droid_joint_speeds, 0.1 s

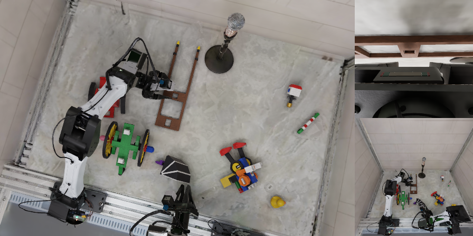R joints 96 99 38 -36 69 64, 134 -71 72, 93 6 -36, -25 83 -50, 22. L joints -10 138 101 -32 54 68, 472 73 45, 3 -84 -54, 100 1 4, 50. Camera 236 -15 1139, 13 3 -99, 24 -97 0

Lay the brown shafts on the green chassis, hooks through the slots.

[0.00, 0.01, 0.05, -0.05, -0.02, 0.06, 0.76, 0.00, 0.02, -0.01, 0.02, 0.00, -0.03, 0.44]
